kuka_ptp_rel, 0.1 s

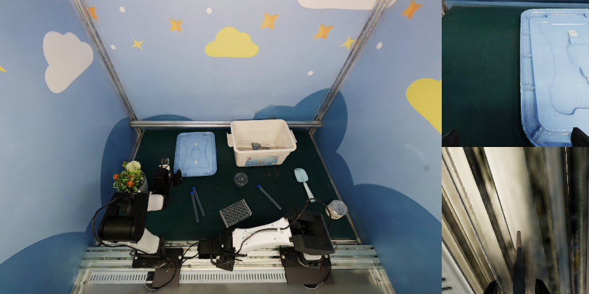R joints 90 109 68 -49 0 13, -1 24 17, -1 1 -100, 97 -23 -1, 30. L joints -2 90 23 39 -6 -3, 382 312 70, 87 9 -48, 10 -100 -1, 96. Camera -119 50 884, 64 -1 -77, -1 -100 0

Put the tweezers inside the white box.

R: PTP_REL {A1 0.02, A2 0.17, A3 -0.48, A4 0.56, A5 -0.02, A6 -0.05}
R: GRIP(30.4)
